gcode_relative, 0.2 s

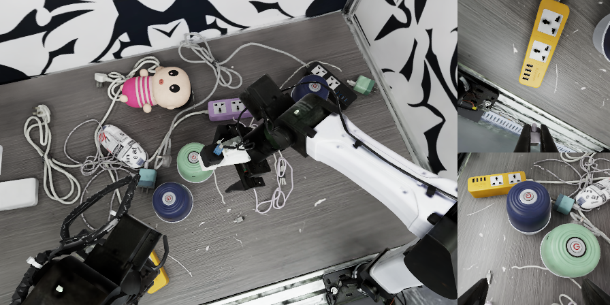R 308 -40 158, -7 69 -72, 99 12 2, 90. L 139 168 169, -3 2 -100, 57 -82 -3, 10. Camera 147 -4 772, 30 -9 -95, -26 -96 1

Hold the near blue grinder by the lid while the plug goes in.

T1 G91 G1 X3.6 Y23.3 Z-1.3 A0.1 B-0.4 C5.5 S89.6
T2 G91 G1 X0.2 Y-0.1 Z0.1 A-0.2 B0.1 C0.0 S0.0
